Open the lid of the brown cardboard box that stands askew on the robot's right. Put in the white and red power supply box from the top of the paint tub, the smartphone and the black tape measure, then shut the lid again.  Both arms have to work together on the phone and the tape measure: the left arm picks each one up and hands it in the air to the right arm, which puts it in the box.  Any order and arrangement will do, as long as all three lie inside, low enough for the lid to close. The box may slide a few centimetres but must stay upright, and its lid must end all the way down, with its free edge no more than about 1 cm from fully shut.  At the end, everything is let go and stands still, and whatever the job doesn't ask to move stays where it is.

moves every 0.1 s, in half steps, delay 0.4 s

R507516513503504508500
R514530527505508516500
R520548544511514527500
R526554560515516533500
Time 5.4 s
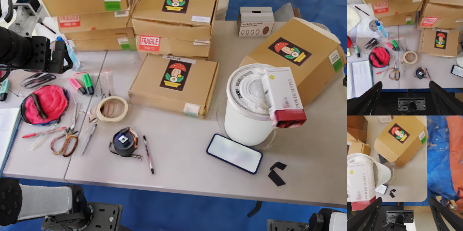C559 R592608328504590544599501489095 L421604348506588548599500488095

R517540557517512529500
R516538563521512530500
R516536567523514532500
R513530557521512528500
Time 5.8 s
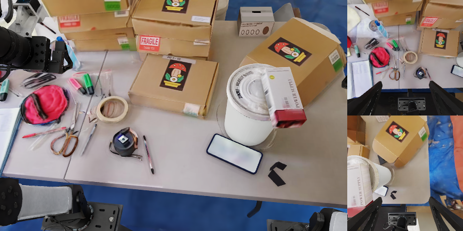C559 R594614330500590544598508483095 L421604348506588548599500488095

R516536563521514532500
R518538567521516534500
R517530557519512528500
R520536560519514530500
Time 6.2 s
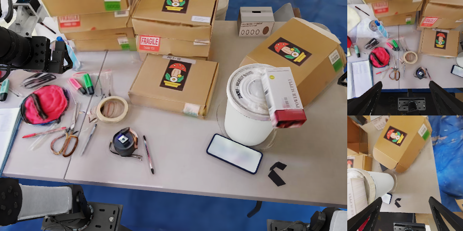C559 R598623337491587548594523476095 L421604348506588548599500488095

R520538564523514534500
R517530555521512528500
R519536558521514530500
R520534564523516532500
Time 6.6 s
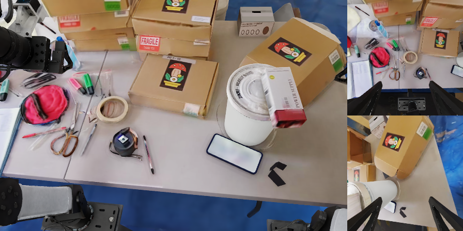C559 R602632345483582555587539469095 L421604348506588548599500488095

R517526557521512528500
R521534558519514532500
R524534562521516534500
R521528552521512528500
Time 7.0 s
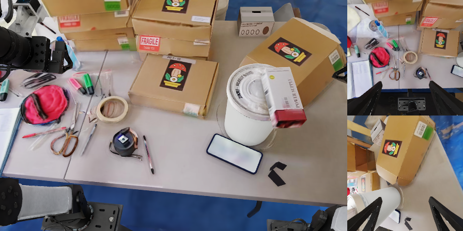C559 R605639351477576560578551465095 L421604348506588548599500488095

R521534554519514530500
R524532560523514532500
R521524554521512528500
R521528550519512528500
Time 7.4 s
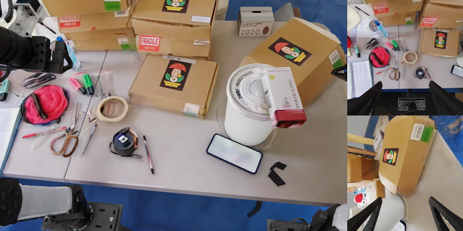C559 R608647358472569567567564461095 L421604348506588548599500488095

R518520547518512524500
R518516545518510522500
R515516537516508521500
R512508527513506515500
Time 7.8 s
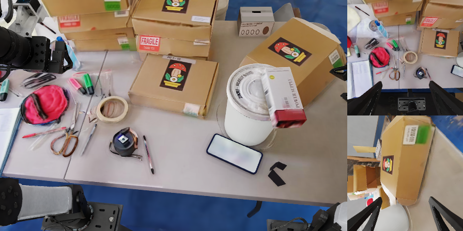C559 R612656366468561573552575460095 L421604348506588548599500488095

R510504523513504513500
R508504519511502511500
R508508519511502511500
R506512518509502511500
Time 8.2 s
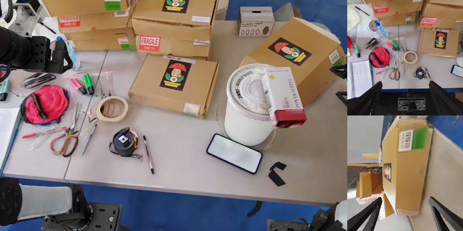C559 R614660371468554578542582461095 L421604348506588548599500488095

R505510516509502511500
R505510516507502511500
R505508514507502509500
R505504510507500507500
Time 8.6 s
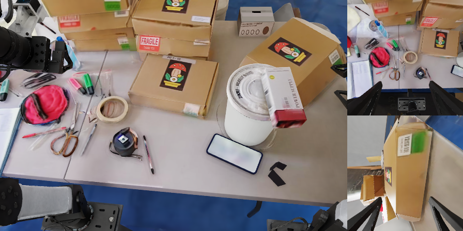C559 R616661373468550580537585462095 L421604348506588548599500488095

R503500506507498505500
R500498504506498503500
hold
hold
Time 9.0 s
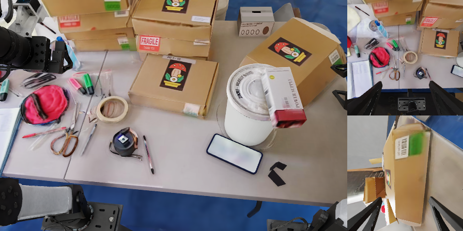C559 R616663375468548582533587462095 L421604348506588548599500488095

R498504500
R498504500
R498504500
hold
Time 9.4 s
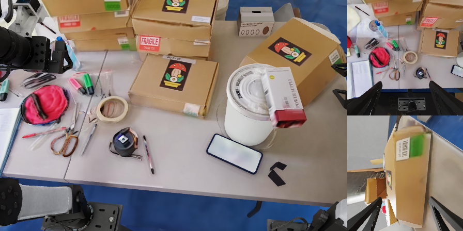C559 R617662375468547582533587463095 L421604348506588548599500488095

hold
R500504500
hold
hold
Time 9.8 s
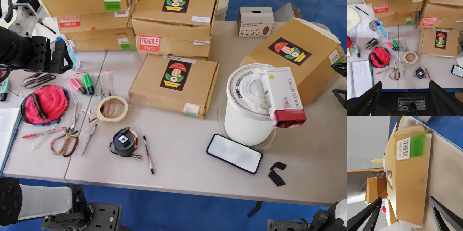C559 R617662376467546583533587464095 L421604348506588548599500488095

hold
hold
hold
hold
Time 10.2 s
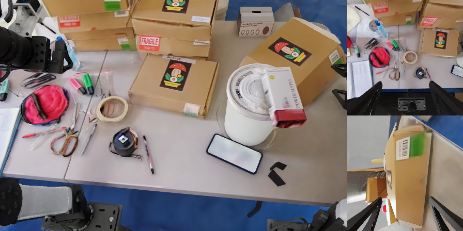C559 R617663376467545583532588465095 L421604348506588548599500488095

R498514504
R497530510502502502500
R493542515504504504500
R492546519504504504500
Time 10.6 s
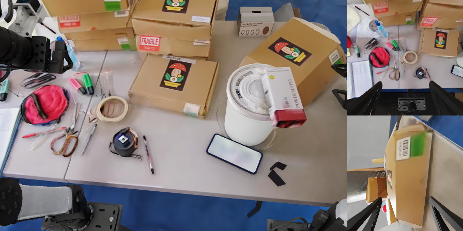C559 R617663376466545583532588465095 L421604348506588548599500488095

R490528525506504501500
R485510533508502499500
R479506534
R477506532
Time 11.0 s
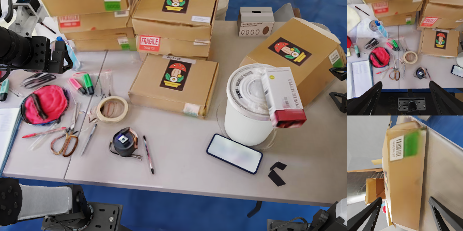C559 R617669376467545583530589464095 L421604348506588548599500488095

R479506530
R479506530496506498500
R488508525496506498500
R498506518496506498500
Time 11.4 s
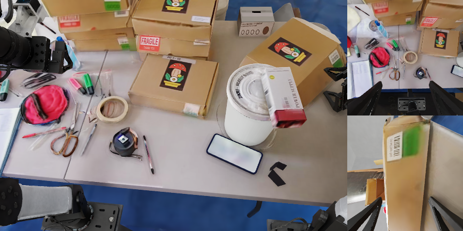C559 R614670380466540585529590469094 L421604348506588548599500488094

R507478507498506500500
R512448501500506500500
R514420499504506502500
R514392497506504503500
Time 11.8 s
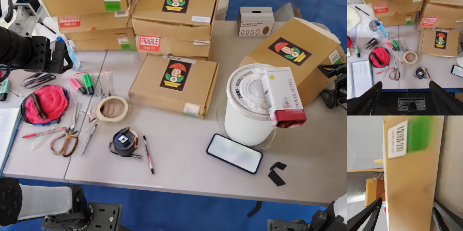C559 R611670383466540585529591469094 L421604348506588548599500488094

R512384499510504501500
R508374501514502503500
R505370506516500503500
R503368506516500505500
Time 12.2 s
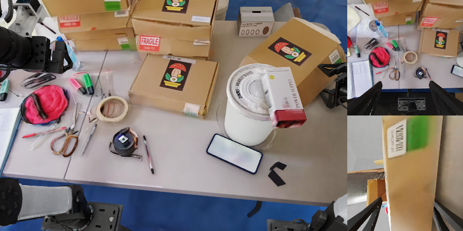C559 R611668382466541585526591467094 L421604348506588548599500488094

R499360510518500504500
R495356512518500504500
R491354513519500506500
R486356517519500506500
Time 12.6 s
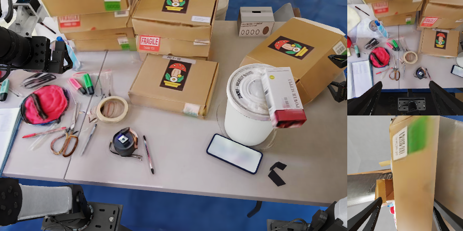C559 R612655381466536587522593470094 L421604348506588548599500488094

R482358520519500506500
R478358522519502506500
R468360529521500508500
R463360532521500508500
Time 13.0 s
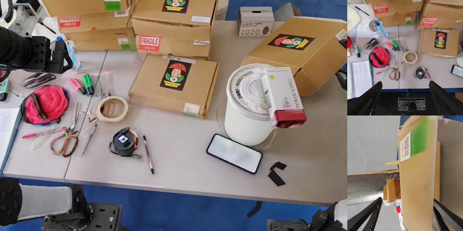C559 R612640383466529589517595475094 L421604348506588548599500488094

R463360533523502506500
R459362540525504506500
R458360544526506504500
R456358546526506504500
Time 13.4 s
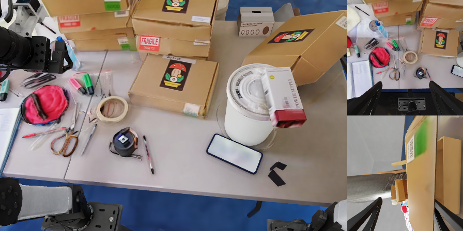C559 R609627387464522590510597480094 L421604348506588548599500488094

R454366550528506497500
R453378553530508493500
R451394555529508491500
R451410559529508489500
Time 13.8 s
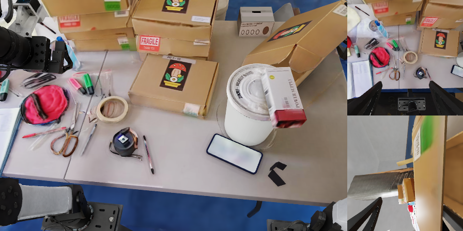C559 R603617393462516591505599485094 L421604348506588548599500488094

R451422563529510487500
R451428563529510485500
R448436565529510483500
R446438565528510479500
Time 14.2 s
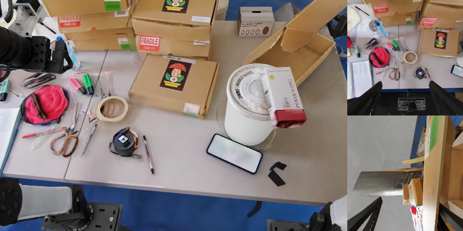C559 R594604400461508592507600495094 L421604348506588548599500488094

R451444559528510479500
R451450559528512475500
R449454561528512473500
R462458548524512478500
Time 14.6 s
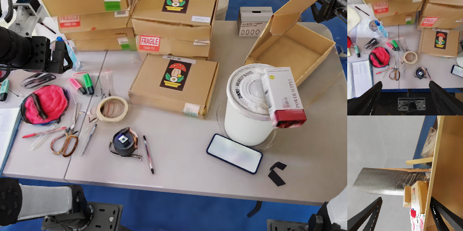C559 R582599411460501592512599505094 L421604348506588548599500488094

R476462526521512470500
R491466507523514462500
R510466475516510458500
R521468446508508457500
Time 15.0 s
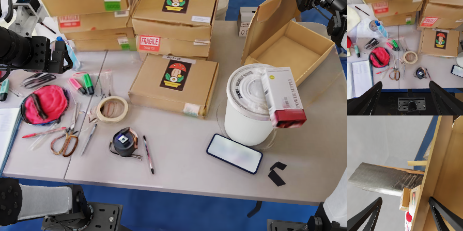C559 R574598420460497592520597512094 L421604348506588548599500488094

R520470438503506466500
R521454420501504466500
R522448410503502464500
R517460402499500464500
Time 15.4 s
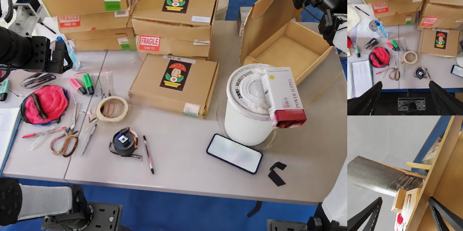C559 R572601420461500592537592515094 L421604348506588548599500488094

R507472399495500462500 L509516493498508502500
R497484400492498461500 L519532484494514503500
R491492406491498463500 L524540480494518505500
R484496407490498461500 L534548473493526507500
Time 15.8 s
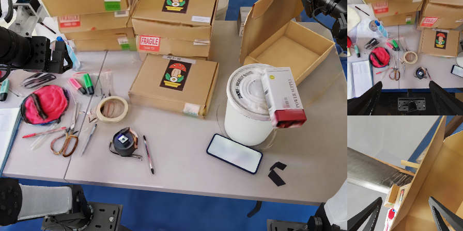C559 R575599410462507592548587513094 L421604348506588548599500488094

R479500405488500459500 L541554470495532507500
R480504411488502461500 L539556470495532507500
R480504409488502461500 L539558470495534509500
R474508408488502459500 L541560470495536509500
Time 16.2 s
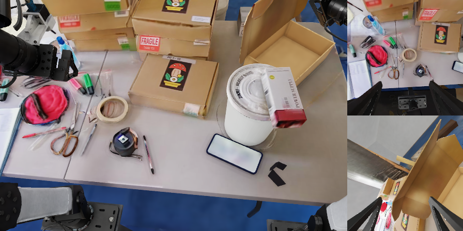C559 R575599397462518591561578510094 L423610346508590544598500482094

R474510414488502461500 L540556472495534507500
R474510410488502459500 L539560470493534509500
R478512410486502459500 L539562470493534509500
R480514411486504461500 L537560470493534509500
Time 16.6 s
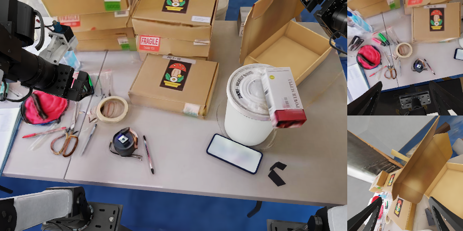C559 R573600384465529589573568506094 L430619341512592537594502466094

R482516409486504461500 L534562471493534509500
R481518405486504459500 L534564473495534509500
R486518411486504461500 L532564475495532507500
R488518411486504459500 L526570480495532507500
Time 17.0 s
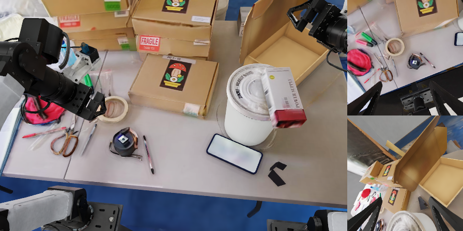C559 R566603370469542586584553504094 L438631335515595527584502446094

R490522411484506459500 L523574486495532507500
R492524412484506459500 L523578488493534509500
R494526414484506459500 L518574494493532507500
R501528424486508461500 L512564499495526507500
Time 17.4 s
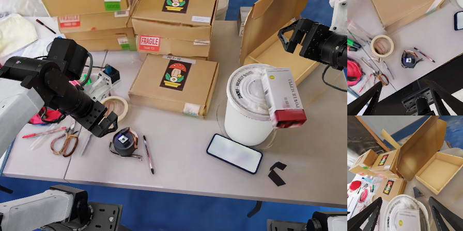C559 R561605358475551582592539503094 L443642330516597520574501433094

R506526431489508465500 L508554501496522504500
R511520443491510469500 L508542499498518504500
R514514453493510472500 L504528498498514502500
R514510461496510476500 L502516496498508502500
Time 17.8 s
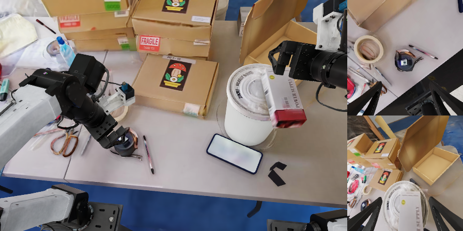C559 R555608348481559578596526504094 L446653329515598513564500423094

R517508466496510480500 L499508494498506502500
R517504468496508482500 L499508490
R515500470499508484500 L497508488494502503500
R513500471499508486500 L497508486494502503500
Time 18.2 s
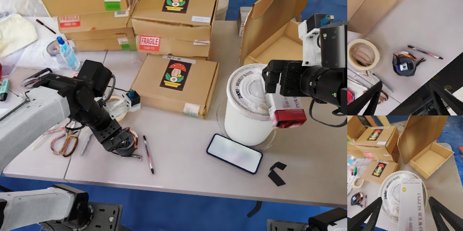C559 R553613340489566574599512504094 L447658330515598512558501418094

R511500471501508486500 L497508486494502503500
R514498475501508488500 L497508486494502503500
R518494478501508490500 L497508486494502503500
R521490484503508494500 L497508486494502503500
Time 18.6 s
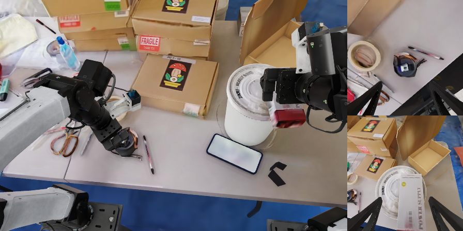C559 R552615338493569572600507503094 L447658331515598513557502418094

R519488486504508496500 L497508488494502503500
R517488486504506496500 L497508488
R517488486504506496500 L499506490
R517488486504506496500 L499504492
